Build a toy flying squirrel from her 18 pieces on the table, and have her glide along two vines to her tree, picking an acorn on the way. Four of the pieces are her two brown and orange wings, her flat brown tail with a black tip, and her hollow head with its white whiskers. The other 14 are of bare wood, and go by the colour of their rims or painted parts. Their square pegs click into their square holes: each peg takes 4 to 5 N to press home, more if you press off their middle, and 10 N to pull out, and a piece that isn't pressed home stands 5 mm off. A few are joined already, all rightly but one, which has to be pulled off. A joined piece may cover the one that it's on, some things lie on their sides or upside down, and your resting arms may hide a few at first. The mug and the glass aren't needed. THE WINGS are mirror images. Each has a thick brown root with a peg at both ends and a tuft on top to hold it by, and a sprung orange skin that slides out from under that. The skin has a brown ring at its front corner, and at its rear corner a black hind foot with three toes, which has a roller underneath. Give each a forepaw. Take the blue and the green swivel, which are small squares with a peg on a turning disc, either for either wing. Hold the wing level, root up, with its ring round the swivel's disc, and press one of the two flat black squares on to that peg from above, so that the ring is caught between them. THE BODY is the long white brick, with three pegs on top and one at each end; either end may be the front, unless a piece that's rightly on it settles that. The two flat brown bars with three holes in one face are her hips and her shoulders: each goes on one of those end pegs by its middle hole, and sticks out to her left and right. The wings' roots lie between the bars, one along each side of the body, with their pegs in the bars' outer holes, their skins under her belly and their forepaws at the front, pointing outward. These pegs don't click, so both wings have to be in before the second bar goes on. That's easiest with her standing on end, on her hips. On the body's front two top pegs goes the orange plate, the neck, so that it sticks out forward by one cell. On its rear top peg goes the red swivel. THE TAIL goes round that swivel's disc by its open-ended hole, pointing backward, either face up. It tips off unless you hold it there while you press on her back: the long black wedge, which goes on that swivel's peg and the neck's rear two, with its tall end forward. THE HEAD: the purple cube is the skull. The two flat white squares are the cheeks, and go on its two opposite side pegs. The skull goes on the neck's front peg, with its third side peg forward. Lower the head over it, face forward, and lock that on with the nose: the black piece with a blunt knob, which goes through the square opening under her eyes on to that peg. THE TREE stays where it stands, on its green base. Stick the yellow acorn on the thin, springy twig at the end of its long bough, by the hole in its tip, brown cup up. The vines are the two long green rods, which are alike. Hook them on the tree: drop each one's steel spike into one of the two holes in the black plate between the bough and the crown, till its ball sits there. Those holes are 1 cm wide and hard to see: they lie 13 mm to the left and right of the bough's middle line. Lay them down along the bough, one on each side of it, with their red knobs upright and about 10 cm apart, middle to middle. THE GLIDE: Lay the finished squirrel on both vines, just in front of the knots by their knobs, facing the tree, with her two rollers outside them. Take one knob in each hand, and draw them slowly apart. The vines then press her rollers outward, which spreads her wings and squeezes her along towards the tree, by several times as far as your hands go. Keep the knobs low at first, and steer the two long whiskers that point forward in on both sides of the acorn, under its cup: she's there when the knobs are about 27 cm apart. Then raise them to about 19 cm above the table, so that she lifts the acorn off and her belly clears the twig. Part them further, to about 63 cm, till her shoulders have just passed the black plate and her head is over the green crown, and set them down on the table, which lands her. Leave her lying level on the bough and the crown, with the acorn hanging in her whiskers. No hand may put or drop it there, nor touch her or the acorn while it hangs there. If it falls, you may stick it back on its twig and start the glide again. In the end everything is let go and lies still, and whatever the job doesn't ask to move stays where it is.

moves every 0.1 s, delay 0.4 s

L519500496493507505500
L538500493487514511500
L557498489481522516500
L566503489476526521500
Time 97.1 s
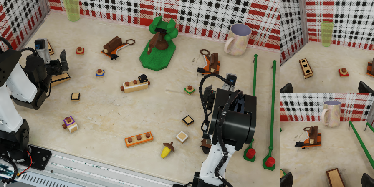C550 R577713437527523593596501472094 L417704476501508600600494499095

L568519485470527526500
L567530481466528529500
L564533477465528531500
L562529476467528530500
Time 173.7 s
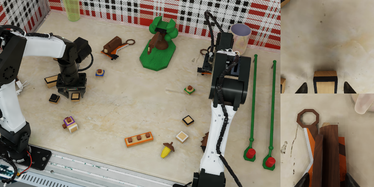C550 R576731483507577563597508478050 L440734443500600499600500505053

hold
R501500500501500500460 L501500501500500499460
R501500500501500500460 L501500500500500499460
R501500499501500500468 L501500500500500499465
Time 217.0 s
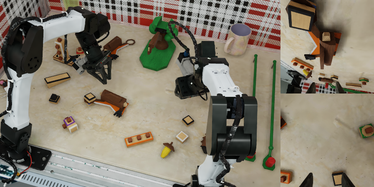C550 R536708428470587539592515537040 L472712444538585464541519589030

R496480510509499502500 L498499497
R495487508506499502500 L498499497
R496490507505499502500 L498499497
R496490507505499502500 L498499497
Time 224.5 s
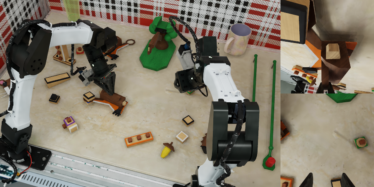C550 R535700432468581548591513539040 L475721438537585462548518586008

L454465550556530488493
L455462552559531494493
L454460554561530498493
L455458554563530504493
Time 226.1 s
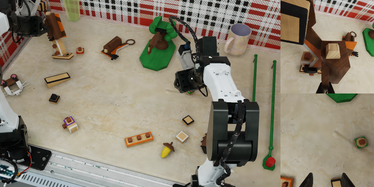C550 R535701432468581548591513539040 L413689490544564563590471466008

L491521519516502508493
L495525507510500508493
L497530499505498508493
L497530496501497507493
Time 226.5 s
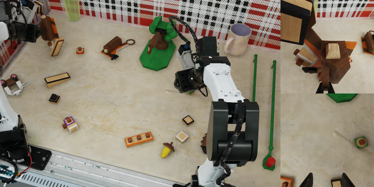C550 R535701432468581548591513539040 L404700499541557572590488458008

L495531494498496507493
L491529494495495506493
L490529495493495506493
L489528495492495506493
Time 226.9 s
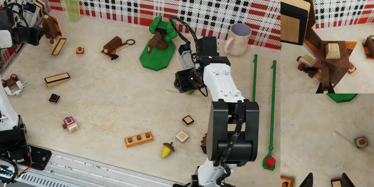C550 R535701432468581548591513539040 L406701502544546578588495453008

L489528495492495506493
L489528494492495505493
L489528494492495505493
L489528494492495506493
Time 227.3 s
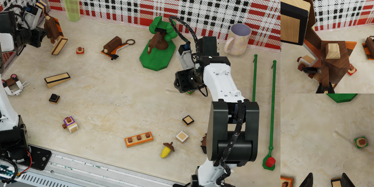C550 R535701432468581548591513539040 L407702502544543579588498452008

L489528494492495506493
L489528494492495505493
L489528494492495506493
L489528494492495506493
L489528495492495506493
L489528494492495506493
L489528494492495506493
L489528494492495506493
L489528494492495505493
L489528494492495505493
L489528495492495505493
L489526495492495505493
L490524495493495505493
L491520495494496504493
L492516496495496503493
L494511497496497503493
L495507497497498502493
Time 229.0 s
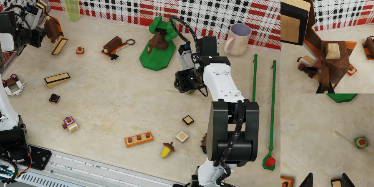C550 R535701432468581548591513539040 L408702502544543579588498452008

L497502498498498501493
L498497499499499501493
L498489497
L498481496499499500493
L497473494
L497465493
L501463491496498496493
L506461489493498492493
L515464485486496486493
L523468481480494481493
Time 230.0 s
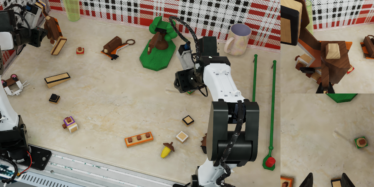C550 R535701432468581548591513539040 L408701500544546577588495452008

L529470479475491478493
L535472477471490477493
L536478474467488478493
L534479474466486479493
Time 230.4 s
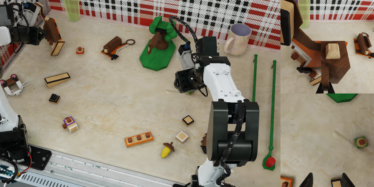C550 R535701432468581548591513539040 L409700495546556569588479458008

L533479477466484483493
L532482478465483485493
L532486478463481488493
L532488477462480491493
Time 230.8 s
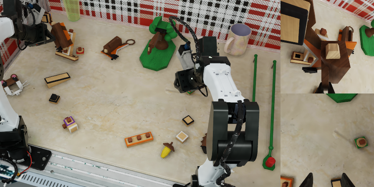C550 R535701432468581548591513539040 L420699486553568550584449480008

L531489477462479494493
L532489477463479497493
L531490476463478501493
L531490475463477503493
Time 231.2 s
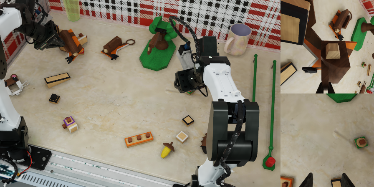C550 R535701432468581548591513539040 L431698477557578528577438517008

L531491474463476507493
L530492474464476509493
L529493473465476513493
L528494473465476515493
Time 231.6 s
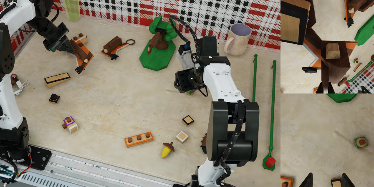C550 R535701432468581548591513539040 L441699468555584503570453553008

L525498475469477516493
L521502477473479516493
L514510482480483514493
L509515487486486511493
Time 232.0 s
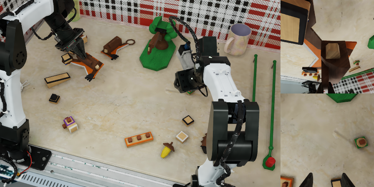C550 R535701432468581548591513539040 L452700461547586480561485578008

L505521495493490506493
L503528498497493503493
L503530503500496501493
L505529507502497499493
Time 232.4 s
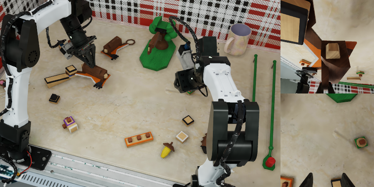C550 R535701432468581548591513539040 L459705454538585464548516586008

L506523509504498499493
L506519508504498498493
L506514507504499498493
L506512506503499498493
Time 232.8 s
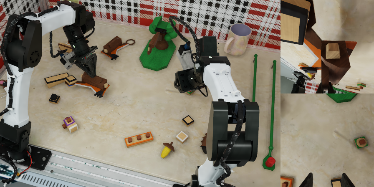C550 R535701432468581548591513539040 L458715451535584459542525587008

L505508505502499499493
L505505505
L504501504
L504499503
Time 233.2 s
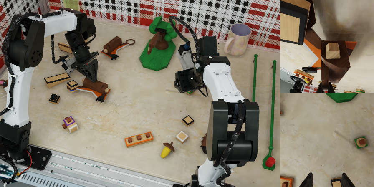C550 R535701432468581548591513539040 L459722452536585460541524588008

L504499502
L504499502
L504499502
L503499502
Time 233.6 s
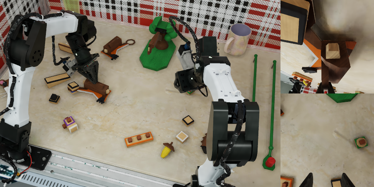C550 R535701432468581548591513539040 L459724452536585461542523588008

L503499502
L503498502
L503498501
L503498501
L503498501
L503498501
L503498501
L502498501
L502498501
L502498501
L502498501
L502498501
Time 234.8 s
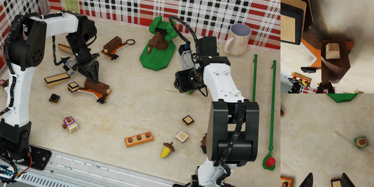C550 R535701432468581548591513539040 L459724453536585462541522588008

L502498501
L502498501
L502498501
L502498501
L502498501
L502498501
L501498501
L501498501
L501498501
L501498501
R509510486495495494513 L501498501501500499540
R519519473490491489513 L501498501501500499540
R528529458485486482507 L498492504501500499531
R536536450482484478500 L494485507
R534538452483485478500 L492476516507506497500
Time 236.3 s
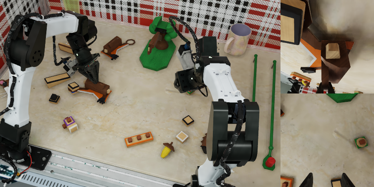C550 R535701432468582548591513539043 L460724453536585461541523588013

R530536457485486480500 L490471522513512495500
R521532472489489486500 L489477531524525494500
R514528485493493490500 L489485536533534496500
R509522494496496493500 L492492541541542498500
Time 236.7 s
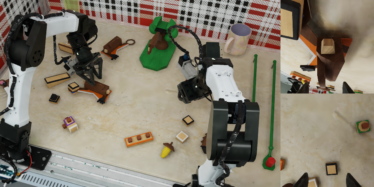C550 R541708422474590535587506549052 L460722453537585462541521589050

R507519498497498495500 L495494547546546500500
R506514499498499496500 L497491553551548500500
R506509499498500497500 L500488555553550501500
R505507498497500498500 L500487556554550502500
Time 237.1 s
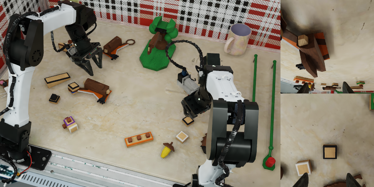C550 R545717414482595524582501557052 L459717462535590473559502581050

R505506498497500498500 L501486560556550502500
R505506497497500498500 L503485563557550501500
R505506497497500498500 L504481566558550501500
R505506497497500498500 L507478569559547504500
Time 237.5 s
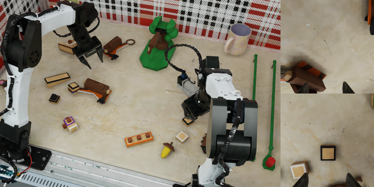C550 R546719415484596524582499557052 L458718472529596496587476543050

R504506497497500498500 L506474571559543507500
R504507497497500498500 L509478563548531506500
R504506497497499498500 L512483555537520504500
R504505497497500498500 L511489545526511502500
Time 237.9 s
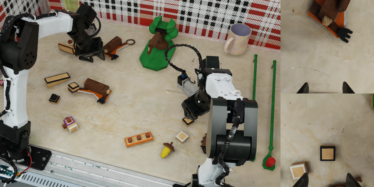C550 R546719415484596525582499557052 L460722483533592520594469487050

R504505496497500498500 L507497535518506502500
R503505496497500498500 L505492528514503501500
R503505497497500499500 L503483526514502499500
R503504497497500499500 L503478525514501498500
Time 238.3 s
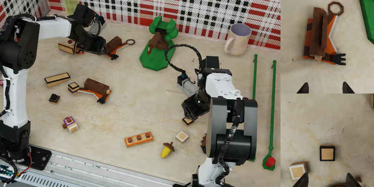C550 R546720415484596524582499558052 L462722495539583540586483452050

R503504497497500499500 L502478524514501498500
R503504497 L503479523513501499500
R503504497 L502479522512501499500
R502504497 L501480521512501499500
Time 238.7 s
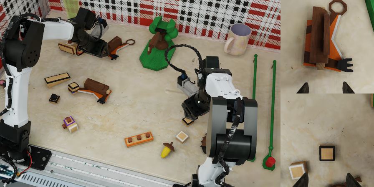C550 R546720415485596524582499558052 L462726497538583541585486449050

R502504497 L501480521512501499500
R502504497 L501481521512501499500
R503504497 L501480521512501499500
R503504497 L501480521512501499500
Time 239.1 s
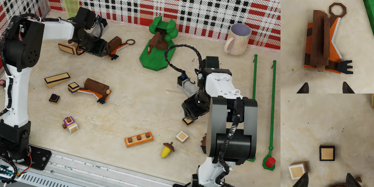C550 R546720415484596524582499558052 L463726497539582542585486449050

R503504497 L501481521512501499500
R502504497 L502481521512501499500
R502504497 L501480521512501499500
R502503497 L501481521512501499500
R502502497 L501481521512501499500
R502502497 L502480521512501499500
R502502497 L502481520512501499500
R502502497 L501481521511501499500
R502502497 L501481521512501499500
R502501497 L501481521512501499500
R501501498 L502481520511501499500
L501481521511501499500
L501481521511501499500
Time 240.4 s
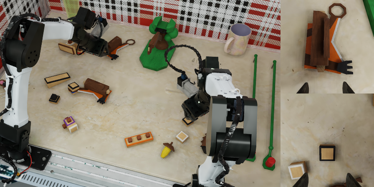C550 R546721415485596523581499558052 L463725497539582542585486449050

L501481520511501499500
L501482519511501499500
L501482519511501499500
L501482519511501499500
L501482519511501499500
